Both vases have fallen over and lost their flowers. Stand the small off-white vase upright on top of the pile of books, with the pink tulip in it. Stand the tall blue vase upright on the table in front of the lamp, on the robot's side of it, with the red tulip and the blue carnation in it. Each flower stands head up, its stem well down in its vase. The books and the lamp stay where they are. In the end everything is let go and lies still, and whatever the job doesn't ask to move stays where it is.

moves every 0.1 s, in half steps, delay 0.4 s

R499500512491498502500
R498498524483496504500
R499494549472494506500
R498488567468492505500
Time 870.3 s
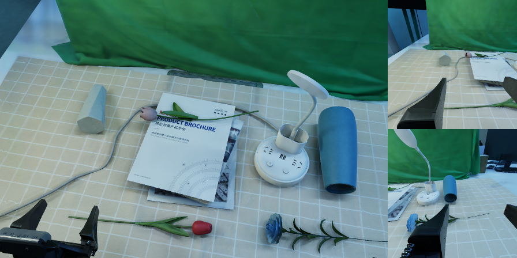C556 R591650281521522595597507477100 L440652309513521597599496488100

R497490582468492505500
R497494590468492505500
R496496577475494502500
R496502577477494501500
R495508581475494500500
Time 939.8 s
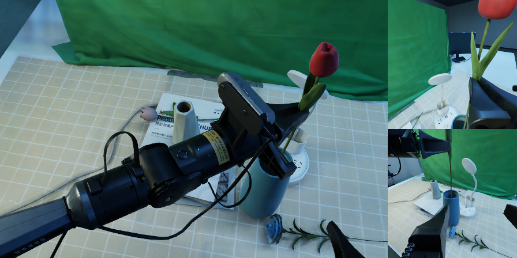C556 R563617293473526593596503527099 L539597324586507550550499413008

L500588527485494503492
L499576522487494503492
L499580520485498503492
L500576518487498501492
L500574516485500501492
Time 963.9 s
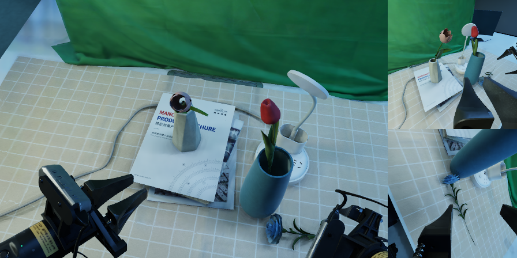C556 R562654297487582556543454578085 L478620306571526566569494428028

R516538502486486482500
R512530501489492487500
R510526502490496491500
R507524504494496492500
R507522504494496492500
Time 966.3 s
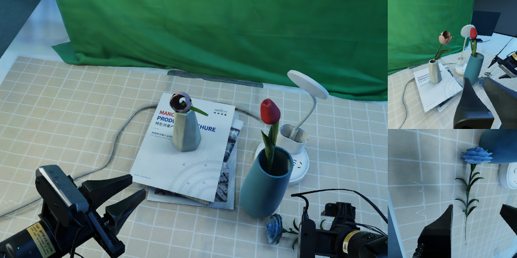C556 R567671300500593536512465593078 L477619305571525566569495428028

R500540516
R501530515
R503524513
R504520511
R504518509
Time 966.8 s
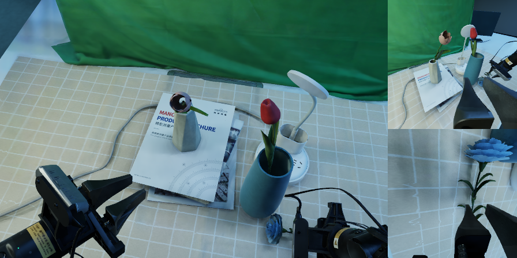C556 R567680303500595533511468594030 L477619305571525566569495428028

R502516509
R503512507
R503512507
R504514507
R505514505
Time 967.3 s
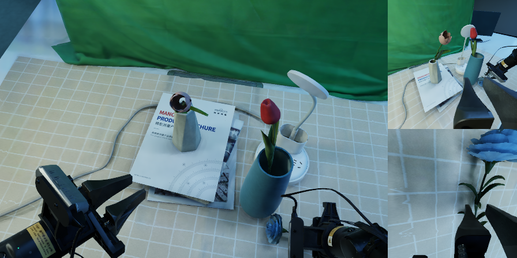C556 R567685305500595533511468594030 L477619305571525566569495428028

R503508503501504502469
R503504503501504502469
R504500501500502500485
R502502499500502500493
R502500499500504500494
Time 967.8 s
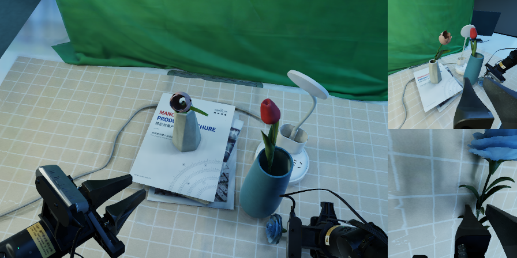C556 R567688306500595533511468594023 L477619305571525566569495428028

R502500499500504502494
hold
hold
hold
hold
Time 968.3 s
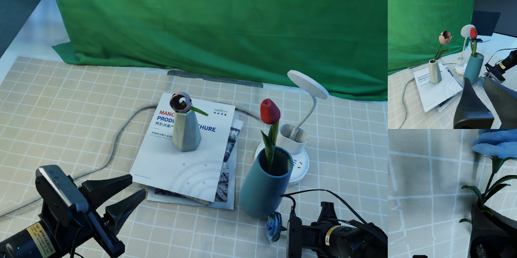C556 R567688307500594533511467594006 L477619305571525566569495428028

R500476490502502500494
R501450480506504501494
R490418465512506509494
R478398456519508515494
R460390451523512524494
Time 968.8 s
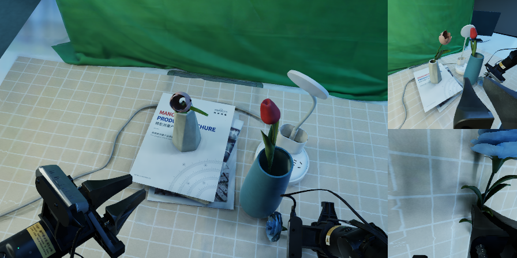C556 R567688306500594533512467594006 L477619305571525566569495428028

R451386454524514530494
R448386467522516536494
R449386480521516540494
R451378499521518540494
R451370509523518542494
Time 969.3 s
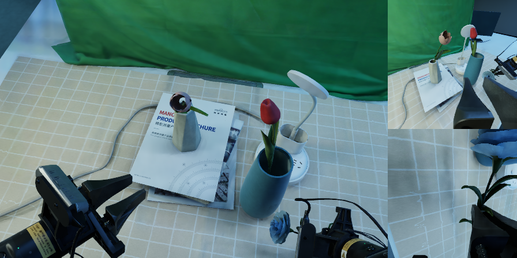C556 R565673300495590543519459589006 L477619305571525566569495428028

R455370516523518542494
R457370518523516542494
R458372519520516544494
R460370519520516544494
R462370520520514544494
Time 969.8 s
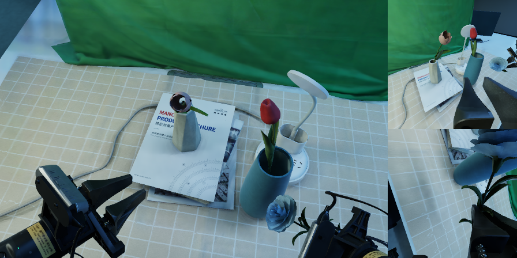C556 R555649297479578559544454577006 L477619305571525566569495428028

R465370518520514546494
R468366515522512546494
R468360513521512548494
R471356510521512548494
R473356508521510548494
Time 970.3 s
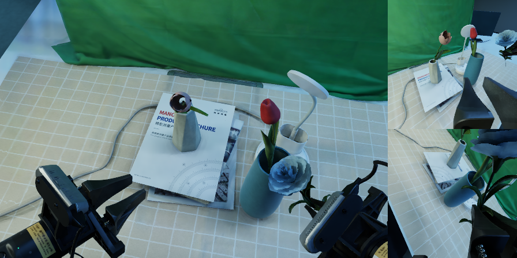C556 R548627302467563571566462565006 L477619305571525566569495428028

R478358513523510549494
R479360520524508547494
R479364536526508545494
R476368550527508543494
R476386564525508541494
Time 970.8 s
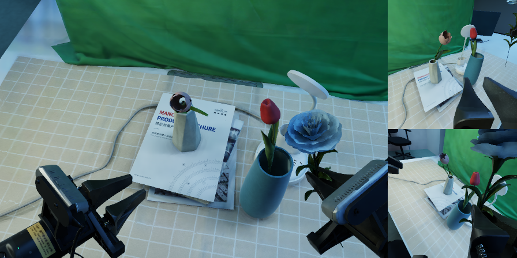C556 R542603305457543580582480554006 L477619305571525566569495428028

R479396571526508537494
R486420560522506528494
R491440545518504519494
R497454530516504512494
R497458520514502510494
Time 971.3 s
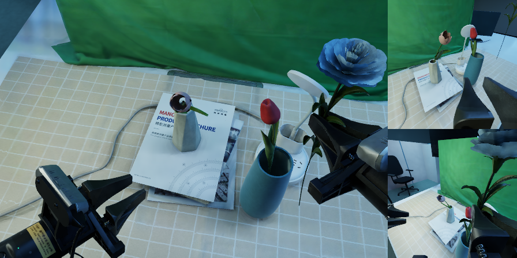C556 R538580314454517587588500547006 L477619305571525566569495428028

R499472512510502509494
R500484508509500504494
R499490504508500502494
R499500504506500499494
R499502504
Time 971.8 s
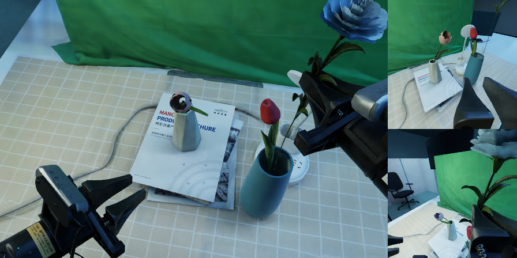C556 R536575323456507589590507544006 L477619305571525566569495428028

R499498504
R498492501506500499494
R498488500
R498488500
R498488500
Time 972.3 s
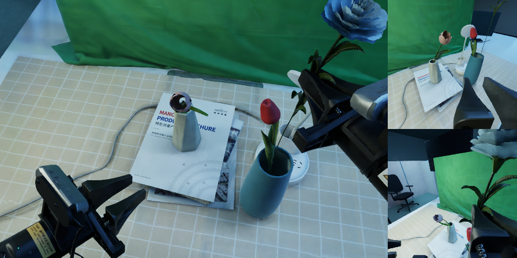C556 R536576325456505590590508544006 L477619305571525566569495428028

R499488498
R498490500
R498492500
R498494500
R499494498
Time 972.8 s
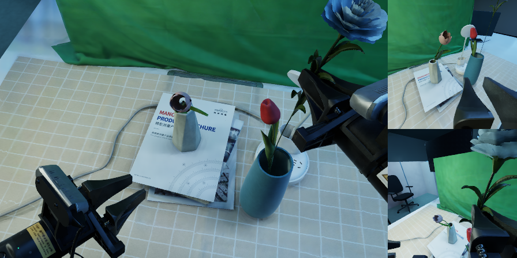C556 R536575325456504590590509543006 L477619305571525566569495428028

R500496498
R500496498
R500496498
R500496498
hold
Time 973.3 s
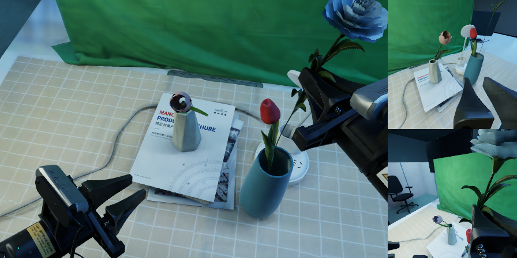C556 R536575325456503590590508543006 L477619305571525566569495428028

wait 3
R497510503
R496520509499500498494
R495534511
R495550511495500497494
R496562509493500496494
R496566507494500499494
R499580506
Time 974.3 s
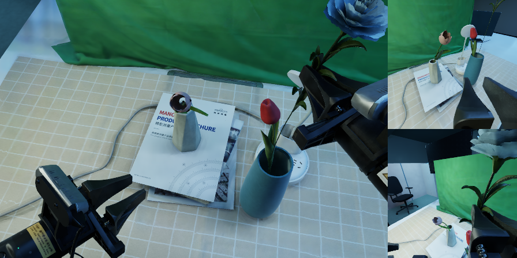C556 R536574325456501590590507544006 L477619305571525566569495428028

R501590504
R502566500
R502564500498500501494
R501570502496502501494
R502558500
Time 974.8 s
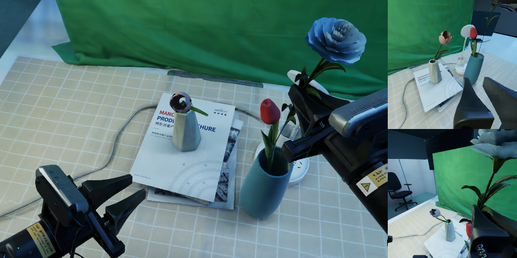C556 R535587327456504590590506543006 L477619305571525566569495428028

R501568504492502498494
R498580508490500500494
R496568507492500500494
R495572505490500500494
R498568501490500500494
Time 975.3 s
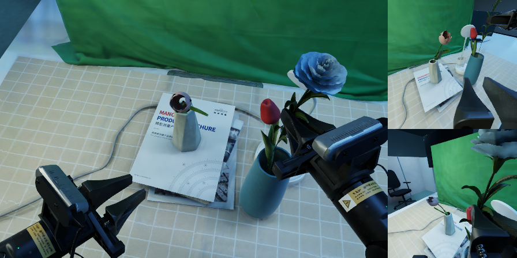C556 R535599327457505590590507543006 L477619305571525566569495428028

R500568502490500500494
R500562502490500500494
R498554501492500500494
R498546500
R498540500
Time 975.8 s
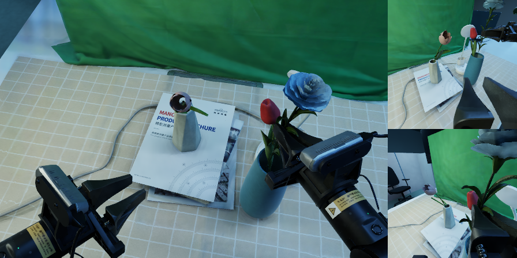C556 R535610328457509590590508542006 L477619305571525566569495428028

R500532498
R500530498
R499532498
R499532498494500501494
R499534498494498501494
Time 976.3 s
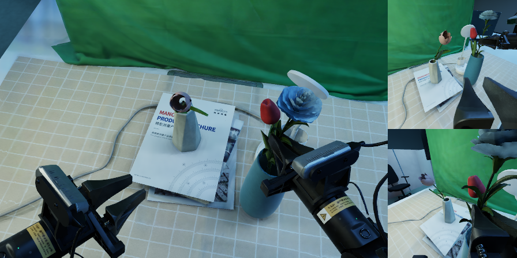C556 R535619328457512590590509542006 L477619305571525566569495428028

R500528498
R500522498496500501540
R500518498496500499540
R502516499496500499540
R502518499496500499523
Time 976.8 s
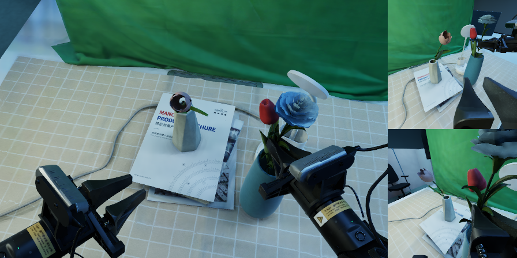C556 R534622328457513589590510542006 L477619305571525566569495428028

R502518499496502501509
R502514499
R500508498
hold
hold
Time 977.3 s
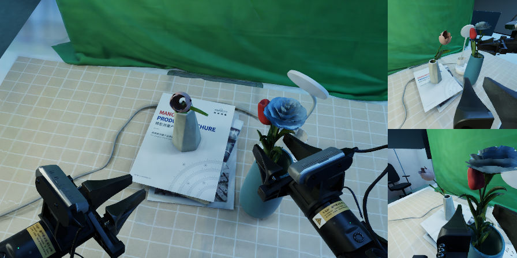C556 R534623328456513589590510543058 L477619305571525566569495428028

hold
hold
hold
hold
R507494479
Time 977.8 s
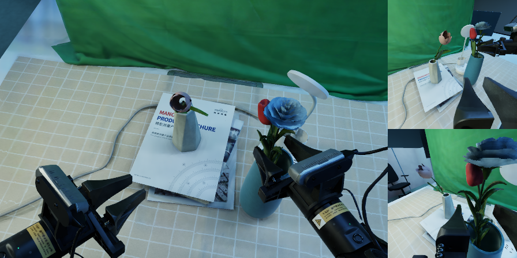C556 R535625328457514589590511542059 L477619305571525566569495428028

R516488457500498498500
R528480435
R535478424502498500500
R529484437
R535488438500500498500
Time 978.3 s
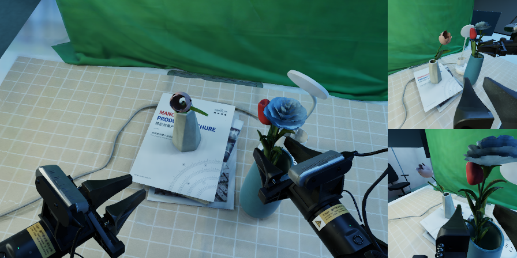C556 R535625326457514589590511542059 L477619305571525566569495428028

R541488438499502498500
R556488435495508495500
R566492438490512491500
R556498454490512489500
R553502457488512489500
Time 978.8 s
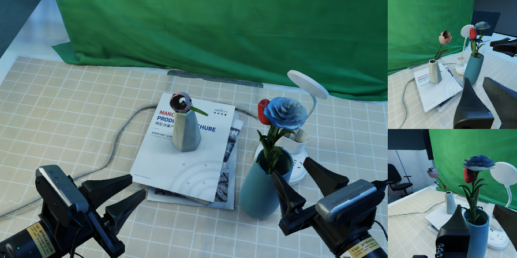C556 R541620313456512589590510543059 L477619305571525566569495428028

R549500460490512489500
R546496462490510489500
R540490468494510490500
R532488477496508493500
R527490480497506493500
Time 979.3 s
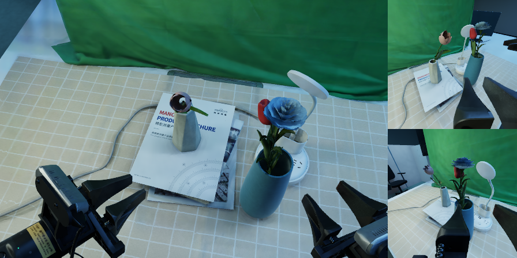C556 R552619302462519591593509537059 L477619305571525566569495428028

R523490481497506495500
R521490482499506496500
R520488484499506498500
R520488484499506498500
R520488484499506498500
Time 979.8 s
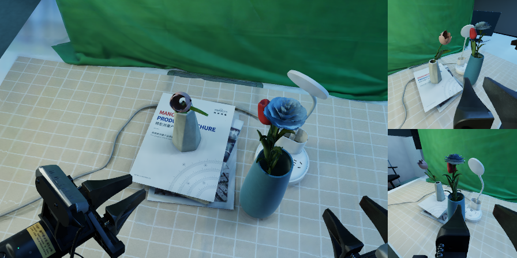C556 R558619297468524592595505532059 L477619305571525566569495428028

R520488484499506498500
R515490489
R512490493
R507490496
R507490496
